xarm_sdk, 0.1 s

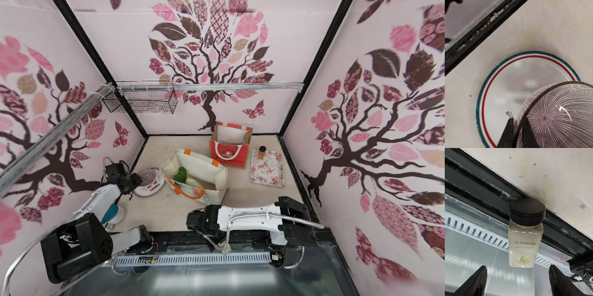R 3 -50 90, -20 -7 -98, 53 -84 -5, 69. L 286 429 90, 49 21 -85, 64 -75 19, 7. Camera -57 -59 799, 64 -2 -77, -3 -100 0
right.set_servo_cartesian([2.8, -49.9, 89.7, -177.3, 12.0, 32.9])
right.set_gripper_position(610)
left.set_servo_cartesian([286.3, 429.1, 89.6, 167.5, -29.8, 46.9])
left.set_gripper_position(65)

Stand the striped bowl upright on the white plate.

right.set_servo_cartesian([5.4, -58.1, 88.7, -180.1, 17.5, 33.6])
right.set_gripper_position(619)
left.set_servo_cartesian([287.9, 434.4, 96.1, 165.5, -33.3, 49.4])
left.set_gripper_position(0)
